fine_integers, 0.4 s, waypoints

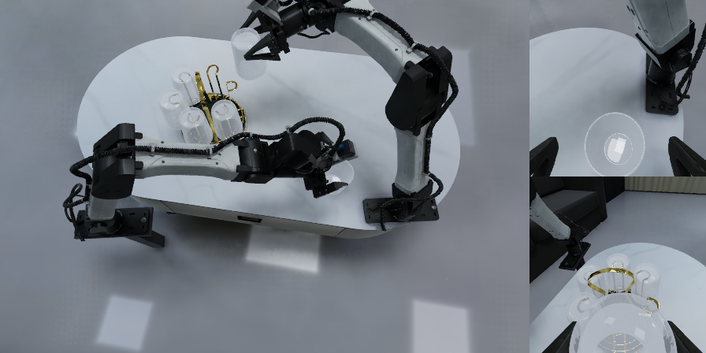R 338 3 293, -22 92 -31, 98 21 -5, 69. L 79 -205 162, 15 -84 -52, -99 -13 -8, 93. Camera -196 -29 854, 35 0 -94, -4 -100 -2
33804,254,29291,-12736,-15246,-8622,6873,7867,-20499,16229,17108,-15628,10378,9315

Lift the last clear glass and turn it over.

33583,-526,28585,-11976,-15750,-8303,6166,8064,-20295,13449,17858,-15654,9038,9386
